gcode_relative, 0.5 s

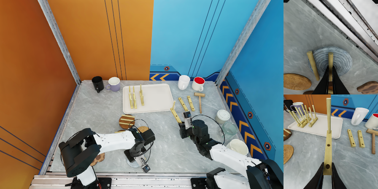R 307 -188 90, 81 29 -52, 34 -94 1, 18. L 139 86 20, 0 3 -100, -59 81 2, 8. Camera -129 51 874, 65 0 -76, 0 -100 0

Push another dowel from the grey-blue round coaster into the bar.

T1 G91 G1 X0.0 Y0.0 Z0.0 A0.0 B0.0 C0.0 S0.0
T2 G91 G1 X37.7 Y-27.6 Z40.4 A-14.0 B9.7 C10.4 S0.0
